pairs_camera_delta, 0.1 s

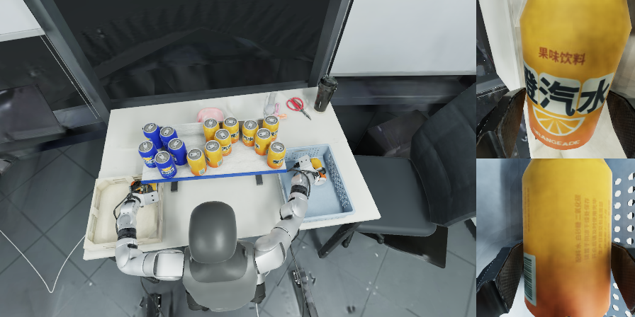R 348 66 1185, 49 -8 87, 78 -41 -47, 66. L -415 132 1146, -8 -33 94, 8 94 34, 66. Camera 1070, -2 -55 -84

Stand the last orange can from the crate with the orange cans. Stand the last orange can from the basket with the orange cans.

R: position x=+0 y=+0 z=+0 grip=-26 | L: position x=-16 y=+4 z=-37 rotation rx=+0.9 ry=-0.1 rz=-0.7 grip=-26
